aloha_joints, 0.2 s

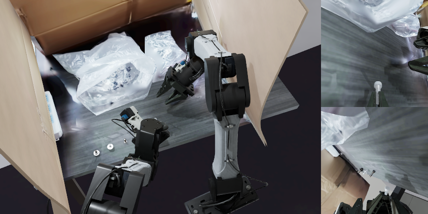R joints -15 120 88 -77 -46 11, 351 -118 85, -3 75 -66, -57 -55 -60, 36. L joints -39 83 20 30 -7 -53, 291 -58 60, 73 -43 -53, 1 -77 64, 5. Camera -188 130 1048, 46 -20 -86, -41 -91 0
[-0.682, 1.446, 0.354, 0.527, -0.127, -0.924, 0.05, -0.261, 2.099, 1.544, -1.341, -0.801, 0.197, 0.39]

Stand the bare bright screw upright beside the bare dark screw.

[-0.626, 1.337, 0.531, 0.140, -0.048, -0.879, 0.00, -0.250, 2.084, 1.547, -1.338, -0.749, 0.227, 0.39]
